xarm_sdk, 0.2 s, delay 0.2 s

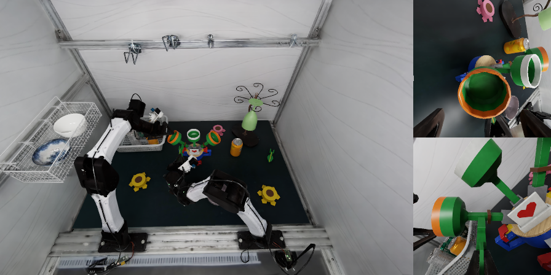R 356 67 156, 100 -3 -1, -3 -63 -78, 3. L 438 138 238, 23 -66 -71, -28 -75 60, 87. Camera -135 -60 882, 65 -1 -76, -2 -100 0
right.set_servo_cartesian([356.4, 66.9, 156.4, -90.6, -38.8, -91.5])
right.set_gripper_position(33)
left.set_servo_cartesian([437.6, 137.8, 238.0, 139.9, -21.1, -3.7])
left.set_gripper_position(837)

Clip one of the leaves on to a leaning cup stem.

right.set_servo_cartesian([356.4, 65.9, 156.3, -90.7, -38.9, -91.8])
right.set_gripper_position(0)
left.set_servo_cartesian([436.7, 135.2, 234.4, 139.3, -20.4, -4.2])
left.set_gripper_position(850)
